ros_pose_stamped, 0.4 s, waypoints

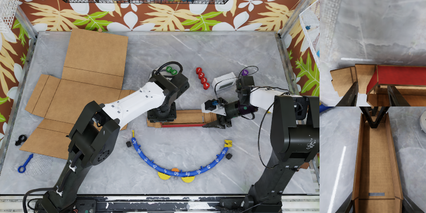R 326 -184 13, -2 77 -64, 100 3 0, 60. L 318 -11 16, -1 3 -100, 5 -100 -3, 40. Camera -4 -2 854, 41 -1 -91, -1 -100 0
right_pose: {position: {x: 0.3257, y: -0.1838, z: 0.0134}, orientation: {x: -0.632, y: -0.650, z: -0.296, w: 0.302}}
right_gripper: {position: 0.0599}
left_pose: {position: {x: 0.3182, y: -0.0110, z: 0.0164}, orientation: {x: -1.000, y: -0.023, z: 0.006, w: 0.014}}
left_gripper: {position: 0.0395}

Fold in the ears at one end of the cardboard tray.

right_pose: {position: {x: 0.3257, y: -0.1866, z: 0.0114}, orientation: {x: -0.632, y: -0.657, z: -0.290, w: 0.291}}
right_gripper: {position: 0.0564}
left_pose: {position: {x: 0.3200, y: -0.0167, z: 0.0460}, orientation: {x: -1.000, y: -0.018, z: 0.001, w: 0.004}}
left_gripper: {position: 0.0402}
